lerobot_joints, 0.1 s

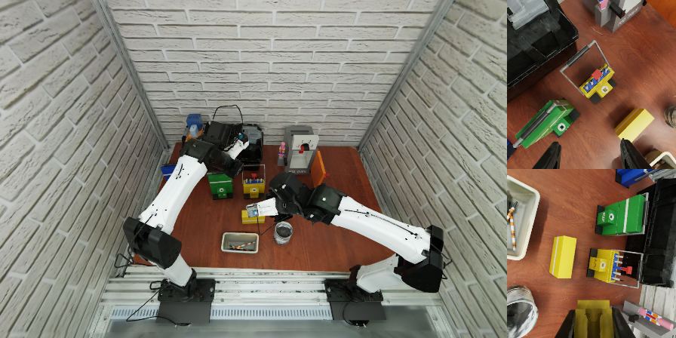R joints 59 84 82 -48 8 -55, 228 18 260, 45 47 -76, 79 19 58, 29. L joints -21 94 102 -65 8 17, 367 132 289, 45 -34 -83, -64 -76 -4, 49. Camera -117 68 885, 62 0 -78, 0 -100 1
{"right_j1.pos": 58.7, "right_j2.pos": 83.6, "right_j3.pos": 81.8, "right_j4.pos": -47.9, "right_j5.pos": 8.3, "right_j6.pos": -55.1, "right_grip.pos": 32, "left_j1.pos": -21.5, "left_j2.pos": 93.5, "left_j3.pos": 102.4, "left_j4.pos": -65.1, "left_j5.pos": 8.1, "left_j6.pos": 16.9, "left_grip.pos": 54}

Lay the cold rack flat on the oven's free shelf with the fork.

{"right_j1.pos": 61.8, "right_j2.pos": 89.4, "right_j3.pos": 85.5, "right_j4.pos": -46.8, "right_j5.pos": 20.2, "right_j6.pos": -58.8, "right_grip.pos": 0, "left_j1.pos": -22.2, "left_j2.pos": 91.9, "left_j3.pos": 101.0, "left_j4.pos": -65.3, "left_j5.pos": 7.5, "left_j6.pos": 16.4, "left_grip.pos": 54}
